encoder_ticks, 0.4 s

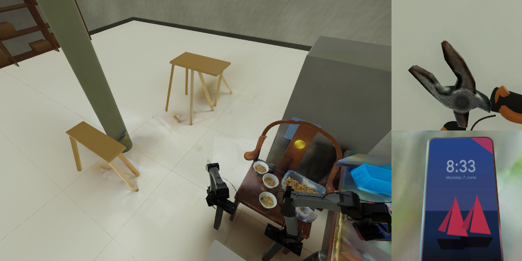R joints -81 67 96 -78 -18 -15, 90 -455 374, 40 -58 -71, -85 -53 -4, 91. L joints 43 198 67 52 1 -10, 149 344 -410, 15 12 -98, 80 -60 5, 10. Camera -623 10 1265, 61 41 -67, 55 -83 0
1127,2807,3144,1166,1848,1872,91,2539,4298,2805,2640,2059,1930,10

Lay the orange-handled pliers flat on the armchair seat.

1127,2807,3144,1166,1848,1872,92,2539,4229,2730,2654,2055,1943,0
